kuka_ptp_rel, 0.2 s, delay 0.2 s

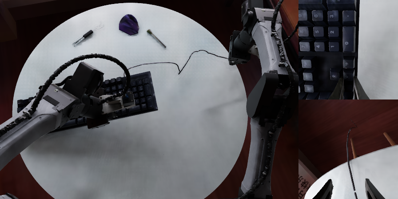R joints -5 149 139 -73 0 95, 524 -357 38, 11 -1 -99, -98 18 -11, 53. L joints -32 94 63 -35 20 45, 285 62 105, 14 -49 -86, -98 -17 -7, 17. Camera 21 0 868, 37 -6 -93, -2 -100 5

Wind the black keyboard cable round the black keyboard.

R: PTP_REL {A1 0.01, A2 -0.41, A3 -0.85, A4 0.44, A5 -0.01, A6 0.03}
R: GRIP(51.7)
L: GRIP(0.0)
